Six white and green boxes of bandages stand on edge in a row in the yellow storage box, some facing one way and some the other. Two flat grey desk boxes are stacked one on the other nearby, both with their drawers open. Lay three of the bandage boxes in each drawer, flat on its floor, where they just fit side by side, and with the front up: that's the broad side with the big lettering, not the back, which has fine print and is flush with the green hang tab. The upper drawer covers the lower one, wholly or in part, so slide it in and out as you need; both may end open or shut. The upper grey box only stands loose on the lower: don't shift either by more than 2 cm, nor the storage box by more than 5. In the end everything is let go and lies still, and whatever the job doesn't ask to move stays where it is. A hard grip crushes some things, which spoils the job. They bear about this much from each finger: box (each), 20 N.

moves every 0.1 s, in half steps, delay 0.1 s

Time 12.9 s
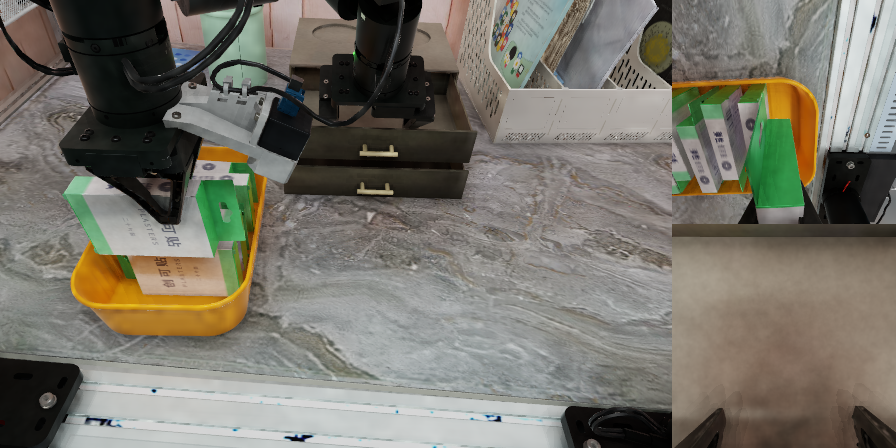C543 R513580381500591542600499501083 L469563320502600501497501400017

R509492461 L509452509488472475500
R512494469500502498500 L524444526484456451500
R513488481 L534450552478438427500
R513482489 L547456563475432412500
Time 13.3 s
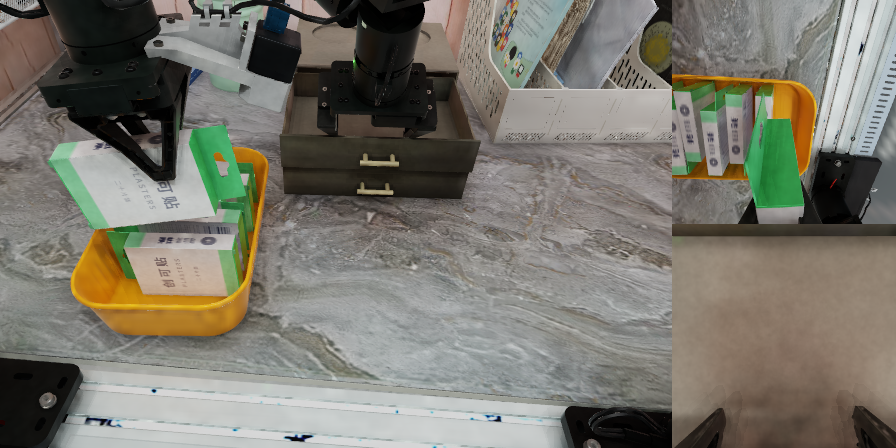C543 R513579376500591542600500500083 L469554322511599499508498400017

R517474485498502496500 L549474568465432408500
R519466481 L549488568455436407500
R518442475498502494500 L550488570445442404500
R518420471 L550480574442444400500
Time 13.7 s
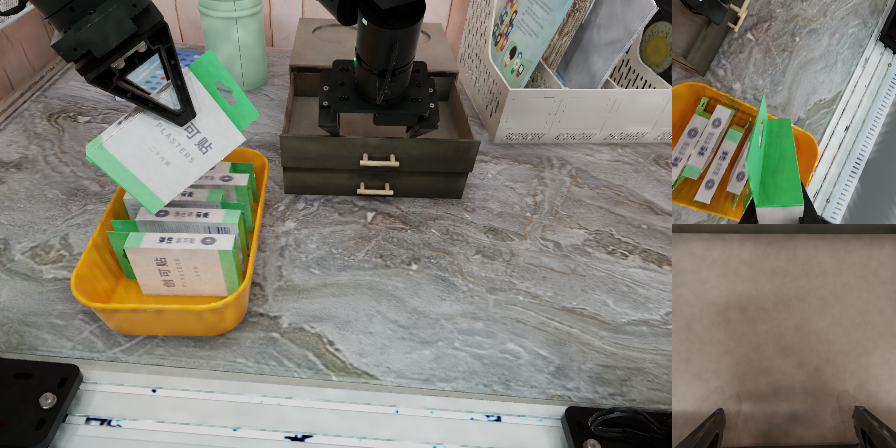C543 R514578375501591540600498500083 L471550335554584501545472416017

R512400467502502500509 L546472579436452399500
R511394461504502502509 L544470583432458399500
R512398451504502502505 L539460593432468399500
R514406445504502502500 L534450598434476397500
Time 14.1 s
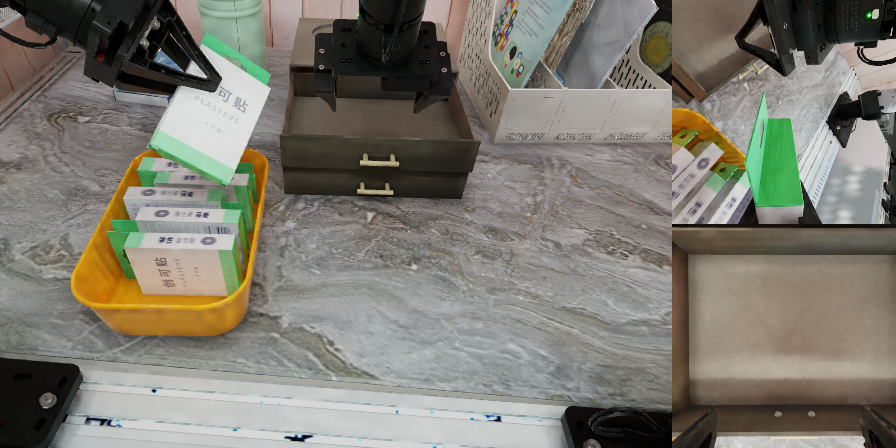C543 R513566372499591542600500501091 L475550348584554502547429448017

R515414439504502502500 L530446582438486402500
R515414439506502502500 L529448558441494408500
R501422440508504505500 L562478545448498424500
R488430443511504507500 L592514545449498432500
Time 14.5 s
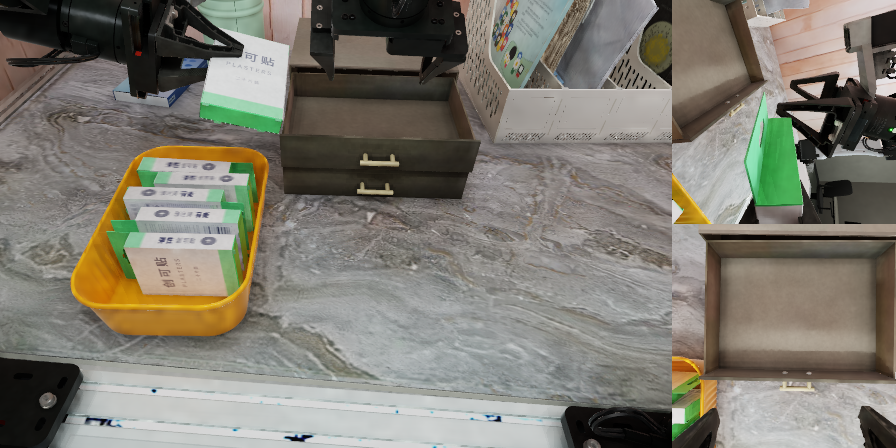C543 R512553364496590544600503503091 L479548361598521505522405476017

R479468458509502507500 L618548527452500450500
R476500474508502505500 L641572507455502463500
R489516487504504502500 L634564490464504471500
R497522490502504498500 L613546483474504476500
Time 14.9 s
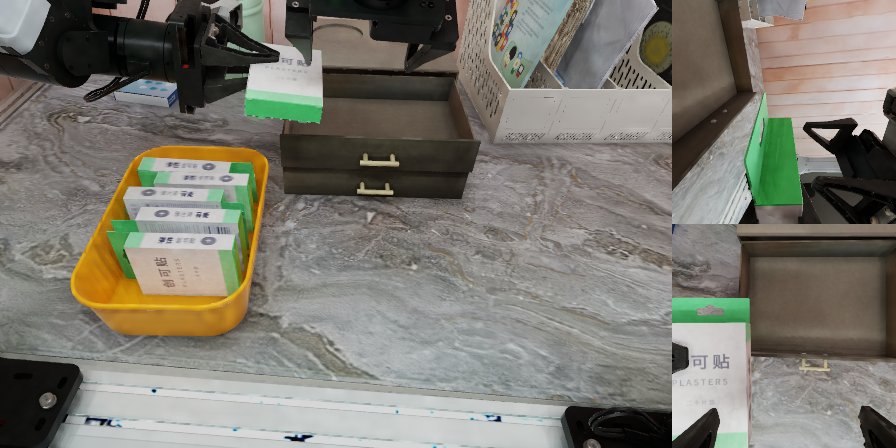C543 R507548359492588547600507505091 L487553366599510503510401491017

R504516494 L569514487489500481500
R508514495 L522482500503494484500
R510514495 L495468510511490487500
R510514495 L492482507509492491500
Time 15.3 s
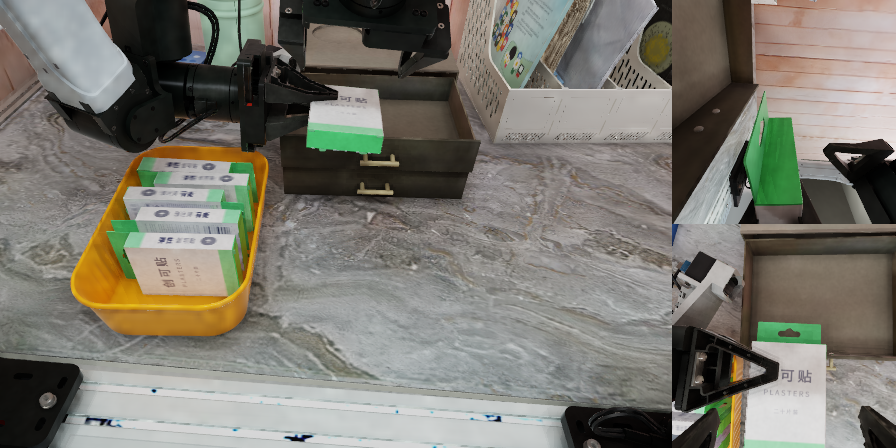C543 R505549358491588547600508505091 L502560363600504497504400505017

R510512495 L492492503506494494500
R510512495 L492496501504496496500
R508510495 L492500501
R506504498 L494504500
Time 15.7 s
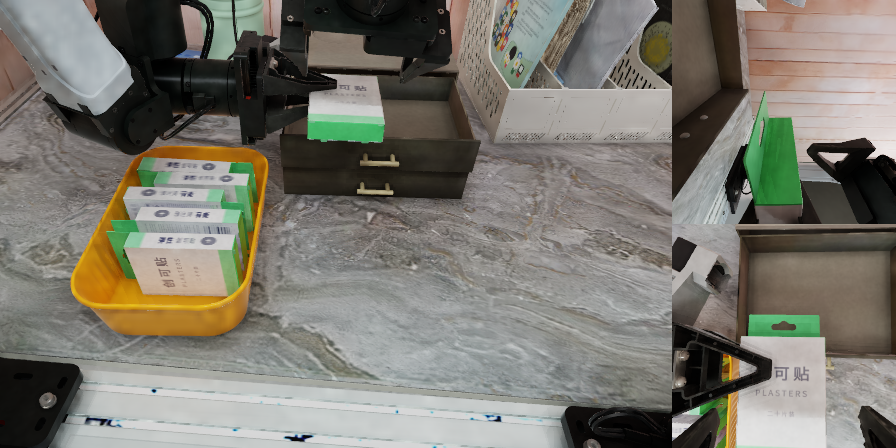C543 R506550357492588547600506504091 L502558363600501500501400502017

L498506500
L500506498
L500508500
L500508500
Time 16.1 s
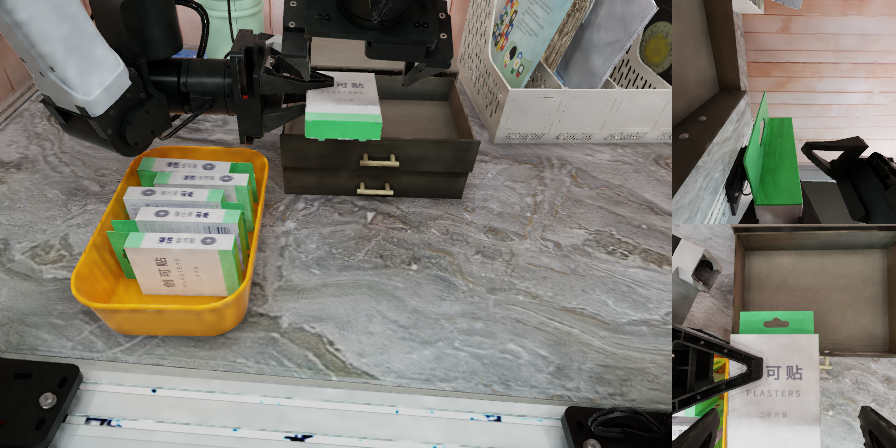C543 R506551357494588548600505503091 L501558363600500500500400501017

L500506500
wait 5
R484498499
R468500498
R468502498
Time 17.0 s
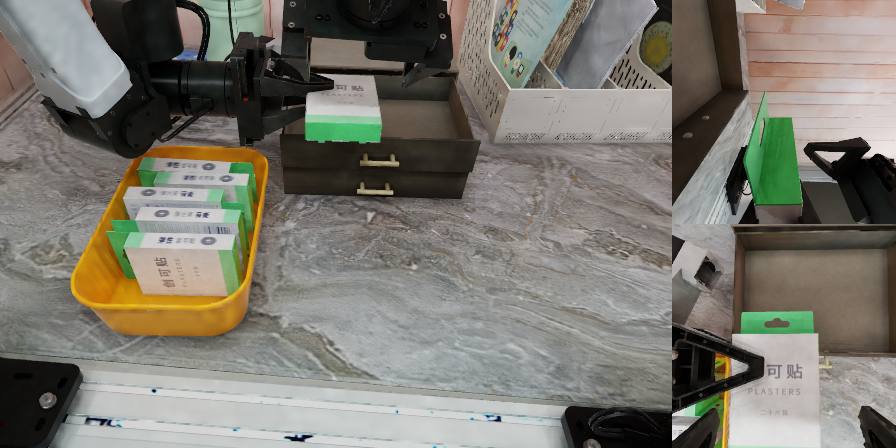C543 R506551357493588548600506504091 L501559363600500500500400502017

R472506504
R486522507496502496500
R489528509496502494500
R493536509494500494500
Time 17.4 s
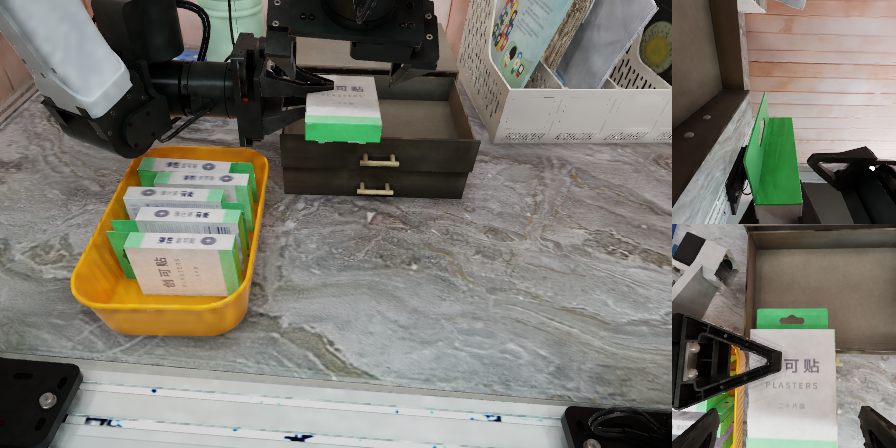C543 R503551356492587548600507504091 L501559363600500500500400502017

R497544508492500495500
R498546506492500495500
R500552502489500493500
R498546504489500493495
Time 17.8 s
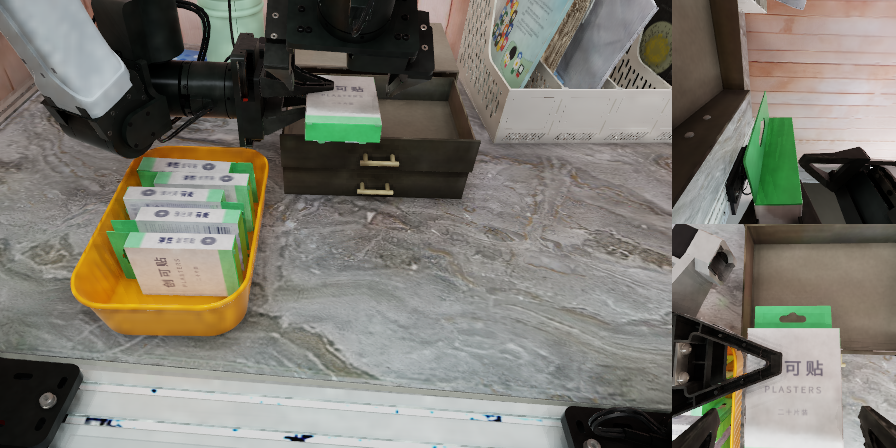C543 R503554356493588547600506504091 L501559363600500500500400502017

R498540504491500493495
R498534504492500495494
R498530502492500495494
R498528502492500497494
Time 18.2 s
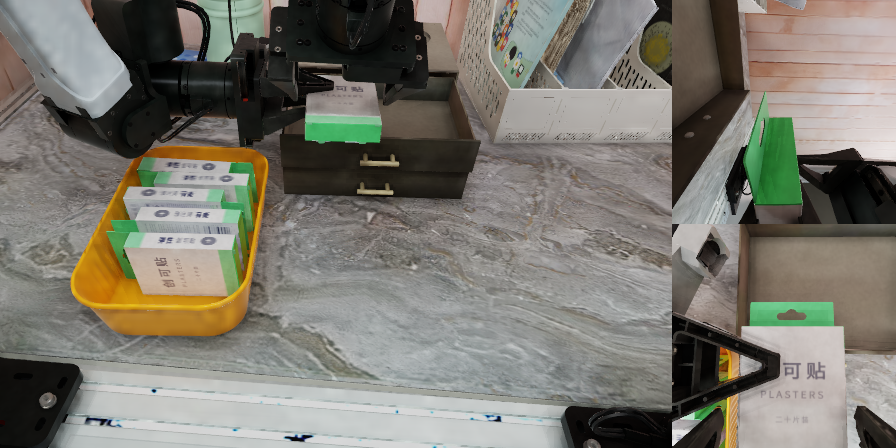C543 R503556356494588546600504504084 L501559363600501500500400502017

R498528502492500495494
R498526502492500497494
R498526502492500497494
R498522502494500496494
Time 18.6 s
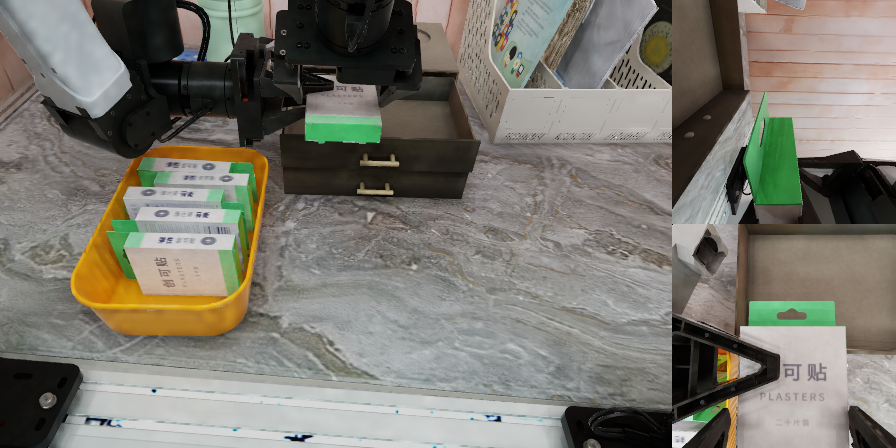C543 R503557356495589546600504504076 L501559363600500500500400502017

R498512500496498498494
R498504498498498500495
R498502498
R498502498
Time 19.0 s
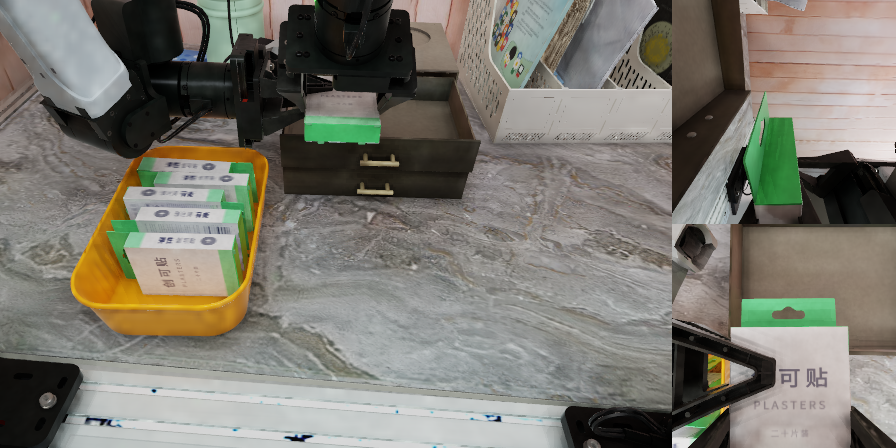C543 R503559357496590544600503503071 L501559363600501501501400502017

R498502498498498500507
R498502498
R498502498
L502496498502502500518
L500496498502502500518
L498496498502502500511
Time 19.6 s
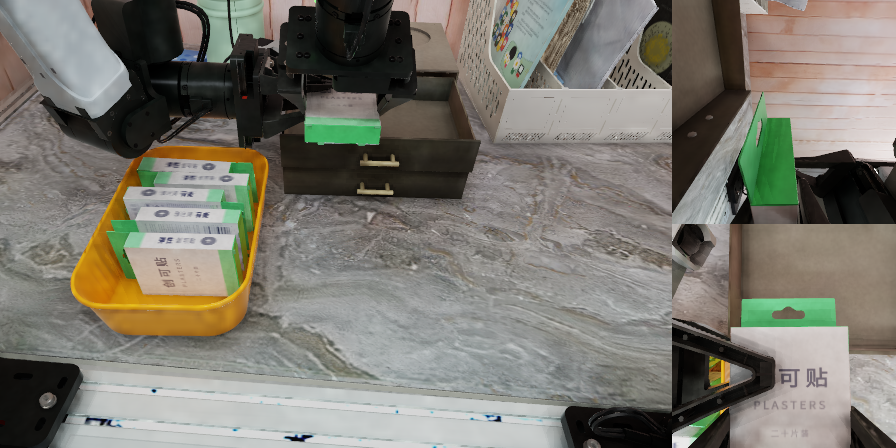C543 R503559357496590543600503503071 L501559363600501501501400503024

R502494502 L494496496
R502492504 L483496493502504500500
R502492504 L471496490502506500500
R502492506 L447510490500506502500
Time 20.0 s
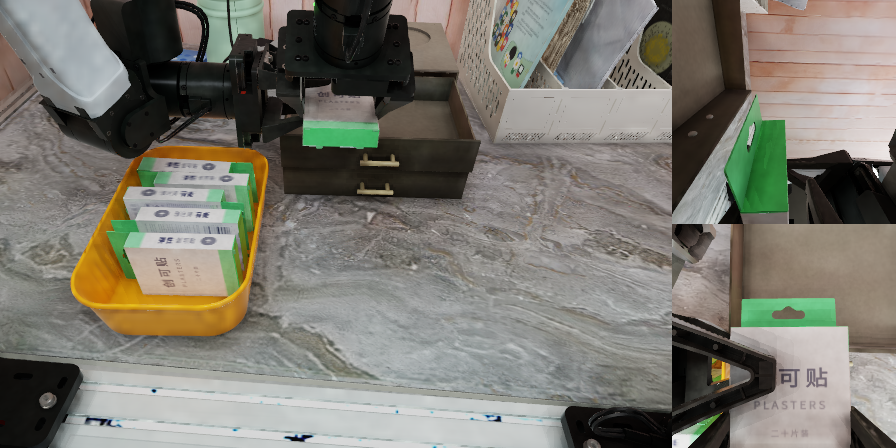C543 R503560356496591541600503504071 L500559364600501500501400503034

R502492504 L431522487498506506500
R505494510504500500500 L417536464510504521500
R507494515 L413546440519506537500
R518496529504498500500 L425536411547518561500
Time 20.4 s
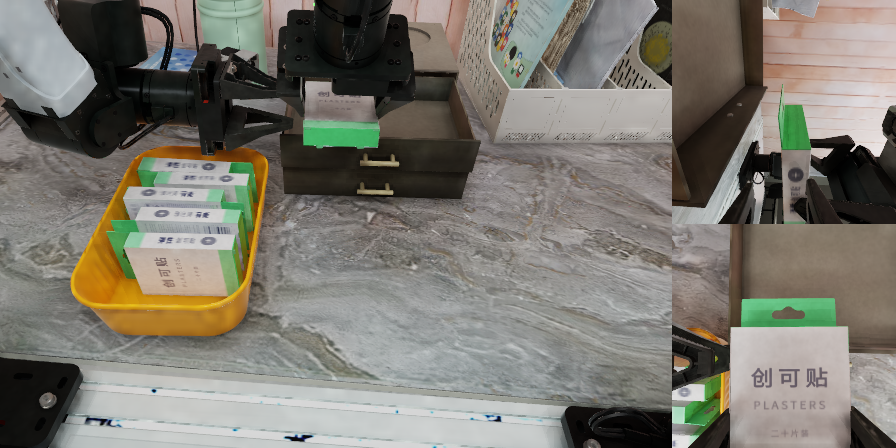C543 R503560357496591542600503504071 L489563363600506503506400501034

R527500540 L434540395567528583500
R536502549 L438542396582538602500
R538506547 L434526403603546618500
R535508543500498500500 L430512393614562632500
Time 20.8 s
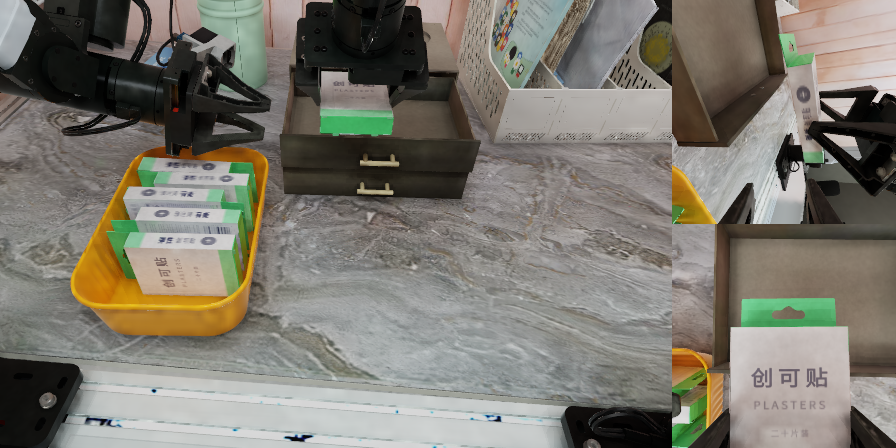C543 R507560362497590543600502503071 L484564359598522503522404484034

R533508542 L425510383617578643500
R527510544498496500500 L418516376606592650500
R526516546498496500500 L408524379590598652500
R520524549498498500500 L406530393567596641500
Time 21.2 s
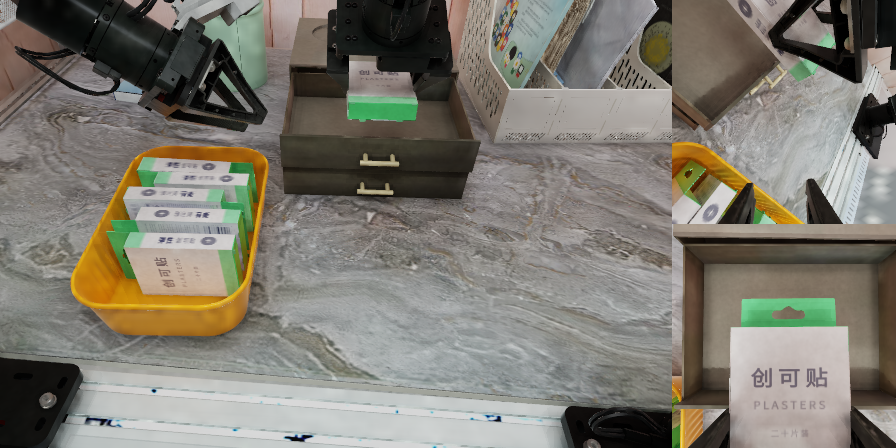C543 R515561371499590544600500501071 L482559348574567508550453427034

R512528551 L405536415548588629500
R502526548498498502500 L424542430532576608500
R493520545498500504500 L449538442525570590500
R487510535 L467560456515548561500
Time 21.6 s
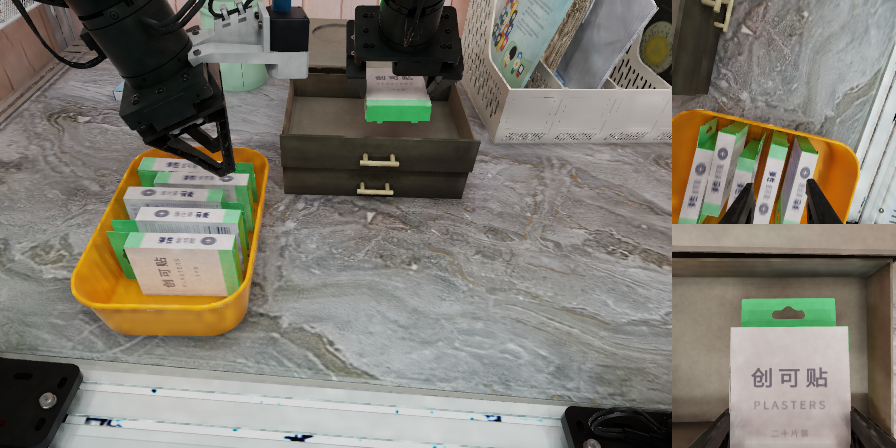C543 R519566378502591542600497500071 L477563335531595507520501402034

R486504525 L478578472509528535500
R489500515 L472576480502510522500
R489498509 L469566482495502518500
R488500507 L483534491497500510500
